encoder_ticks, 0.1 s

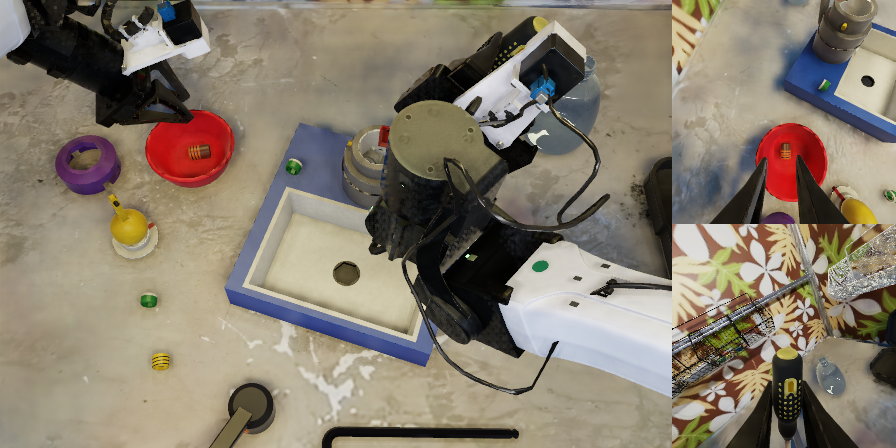R joints 45 93 56 40 76 24, 384 -142 285, 87 -50 1, -44 -78 -45, 27. L joints -3 131 116 -63 39 73, 480 176 106, 11 -64 -76, -98 -18 0, 29. Camera 4 0 696, 48 0 -88, 0 -100 0
2561,3107,2689,2505,2910,2316,27,2013,3538,3362,1334,2493,2873,29

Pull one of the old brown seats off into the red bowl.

2561,3107,2689,2505,2910,2316,0,2012,3523,3365,1313,2488,2873,29
